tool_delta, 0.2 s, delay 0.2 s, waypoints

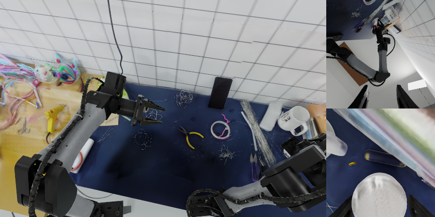R 570 788 192, 40 88 26, 53 0 -84, 77. L -10 562 263, 96 23 -14, 25 -58 78, 42. Camera 819, 0 89 46, 100 0 0

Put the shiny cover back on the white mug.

R503500501500499500483 L501500500499500500499
